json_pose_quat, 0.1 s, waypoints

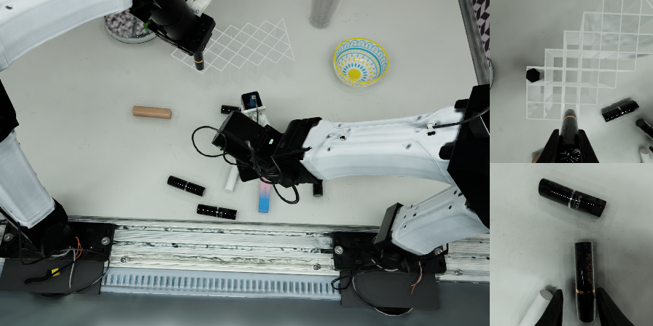R 181 -57 27, 48 16 -86, 31 -95 0, 35. L 353 62 136, 32 -19 -93, -50 -86 0, 19. Camera -118 -41 699, 38 1 -92, 4 -100 1
{"right": {"position": [0.181, -0.057, 0.027], "rotation": [0.042, -0.953, -0.154, -0.257], "gripper": 0.035}, "left": {"position": [0.353, 0.062, 0.136], "rotation": [0.050, 0.949, -0.255, 0.180], "gripper": 0.019}}

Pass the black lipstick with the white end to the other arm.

{"right": {"position": [0.183, -0.062, 0.016], "rotation": [0.042, -0.953, -0.155, -0.256], "gripper": 0.036}, "left": {"position": [0.355, 0.061, 0.125], "rotation": [0.051, 0.948, -0.253, 0.184], "gripper": 0.007}}
